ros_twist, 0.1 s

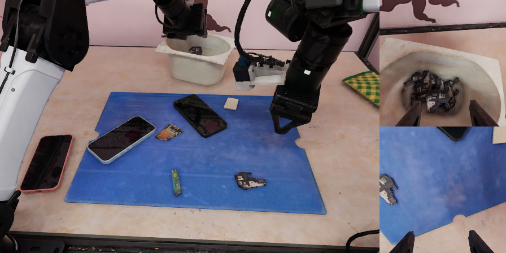R 247 -168 111, 16 7 -98, 93 -35 13, 62. L 560 12 134, 60 -32 -73, -23 -95 22, 54. Camera -154 -1 445, 74 3 -68, 4 -100 0

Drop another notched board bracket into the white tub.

right_twist: {linear: {x: -0.109, y: 0.057, z: -0.083}, angular: {x: -0.16, y: 0.18, z: 0.73}}
right_gripper: {position: 0.062}
left_twist: {linear: {x: 0.003, y: 0.003, z: 0.000}, angular: {x: 0.00, y: 0.00, z: 0.00}}
left_gripper: {position: 0.055}
